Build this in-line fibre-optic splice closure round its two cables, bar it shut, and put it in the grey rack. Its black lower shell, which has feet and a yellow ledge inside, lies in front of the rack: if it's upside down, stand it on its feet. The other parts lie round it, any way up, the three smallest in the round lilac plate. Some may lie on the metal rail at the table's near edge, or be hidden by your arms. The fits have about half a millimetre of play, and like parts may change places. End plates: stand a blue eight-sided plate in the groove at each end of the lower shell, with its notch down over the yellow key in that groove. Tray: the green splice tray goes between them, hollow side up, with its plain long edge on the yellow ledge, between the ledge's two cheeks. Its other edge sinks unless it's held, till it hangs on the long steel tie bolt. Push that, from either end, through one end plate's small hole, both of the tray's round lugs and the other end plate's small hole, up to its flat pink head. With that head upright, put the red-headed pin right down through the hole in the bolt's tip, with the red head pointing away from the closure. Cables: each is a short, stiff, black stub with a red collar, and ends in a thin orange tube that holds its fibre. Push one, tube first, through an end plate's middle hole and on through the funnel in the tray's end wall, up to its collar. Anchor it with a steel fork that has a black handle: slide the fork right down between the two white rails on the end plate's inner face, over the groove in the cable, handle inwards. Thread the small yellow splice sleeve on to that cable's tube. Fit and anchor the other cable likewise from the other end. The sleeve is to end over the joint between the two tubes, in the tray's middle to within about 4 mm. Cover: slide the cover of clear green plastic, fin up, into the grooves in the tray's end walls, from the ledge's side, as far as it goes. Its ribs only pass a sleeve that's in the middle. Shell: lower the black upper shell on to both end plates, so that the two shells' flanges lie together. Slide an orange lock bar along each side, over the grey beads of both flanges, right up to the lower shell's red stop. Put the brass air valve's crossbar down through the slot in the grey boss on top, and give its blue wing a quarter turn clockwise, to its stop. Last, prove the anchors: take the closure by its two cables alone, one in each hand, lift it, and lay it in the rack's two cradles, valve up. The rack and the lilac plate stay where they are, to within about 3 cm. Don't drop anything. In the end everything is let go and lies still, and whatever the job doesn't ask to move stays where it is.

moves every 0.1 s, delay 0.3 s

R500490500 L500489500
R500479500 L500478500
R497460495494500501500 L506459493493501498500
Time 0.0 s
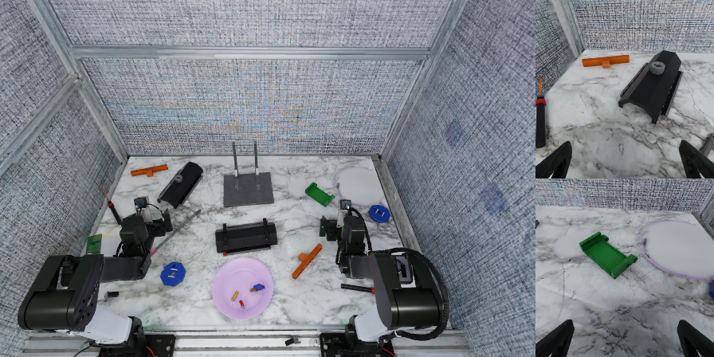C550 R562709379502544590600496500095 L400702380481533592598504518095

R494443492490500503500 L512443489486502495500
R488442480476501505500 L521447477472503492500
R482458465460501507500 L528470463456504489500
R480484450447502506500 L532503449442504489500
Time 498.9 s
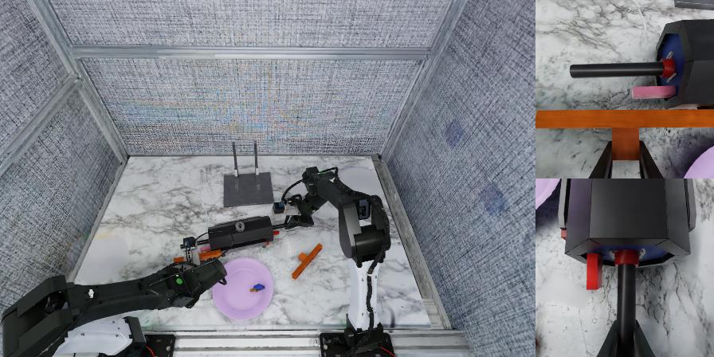C550 R516716373444581486477500597013 L445714337487572568598498521022

hold
hold
hold
hold
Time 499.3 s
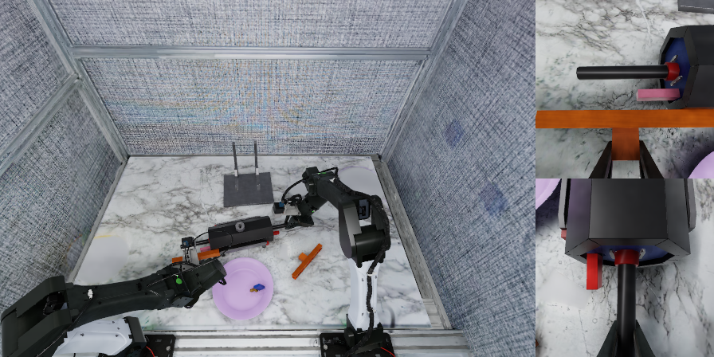C550 R516716373444581486477500597013 L444714338485571569597499523022

hold
hold
hold
hold
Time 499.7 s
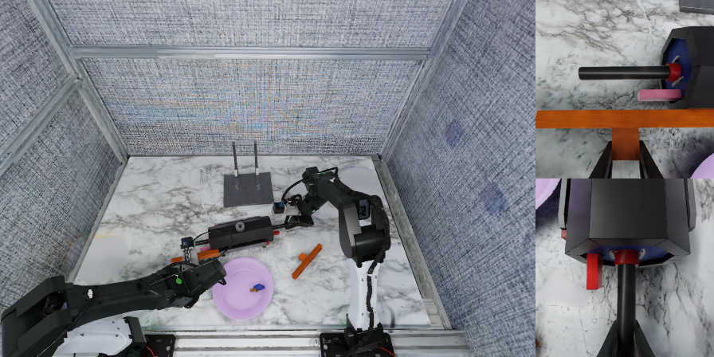C550 R516716373444581486477500597013 L444713338484571569597499523022

L500502500
hold
hold
hold
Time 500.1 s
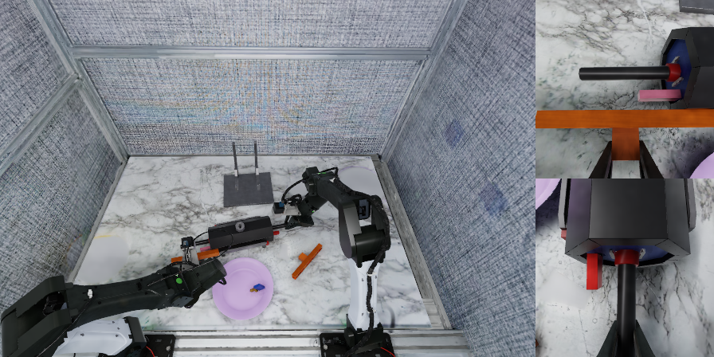C550 R516716373444581486477500597013 L444713338484571569597499523022

hold
L501501499
L501501498
L501501498499499500490
L501501497
L500501498
L500501498
L500501498
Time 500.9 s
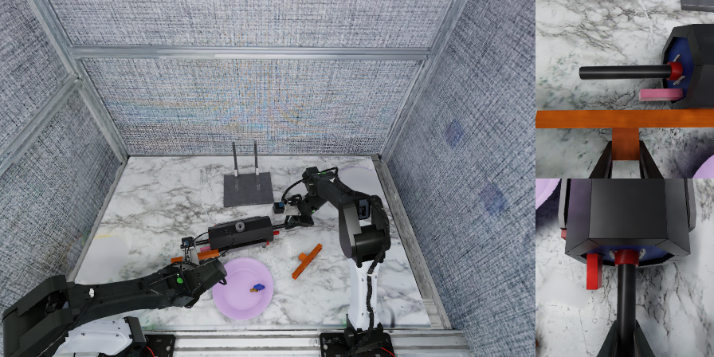C550 R516716373444581486477500597013 L444714338483571568597500524022

L500500498
hold
hold
hold
hold
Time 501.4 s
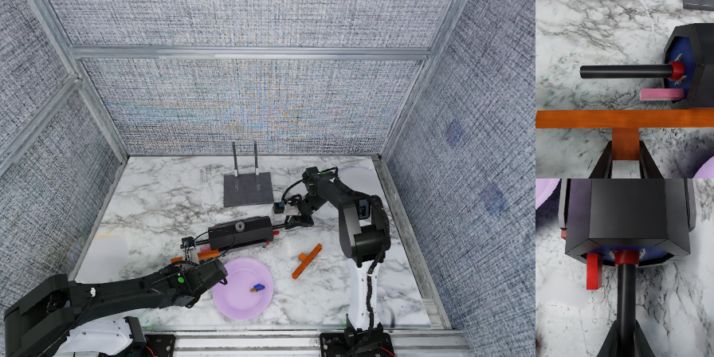C550 R516716373444581486477500597013 L443714337482572568597501524022

hold
hold
hold
hold
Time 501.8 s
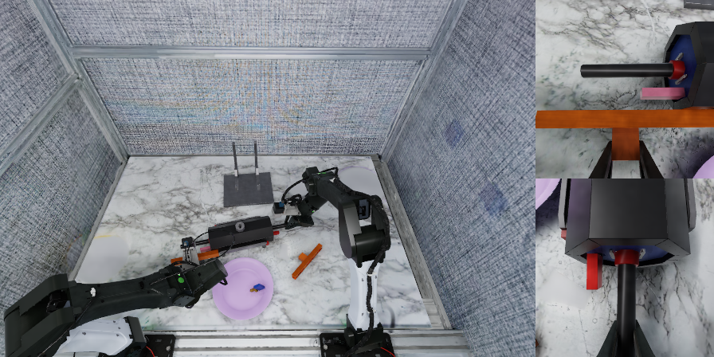C550 R516716373444581486477500597013 L443714337482572567597501525022

L502500500
L503500499501500499490
L503500499
hold
hold
